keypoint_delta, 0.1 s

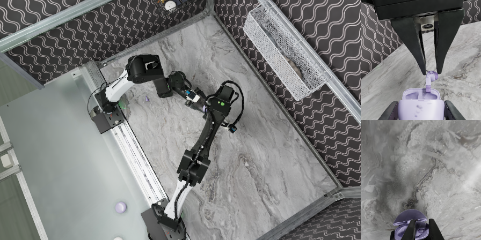R 149 1140 383, 0 98 21, -67 16 -72, 14. L 120 1159 433, 79 6 -61, -60 28 -75, 49. Camera 1238, 0 95 30, 100 0 0

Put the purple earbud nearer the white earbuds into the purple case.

R499498499497501498503500504 L500500500526489532474513468
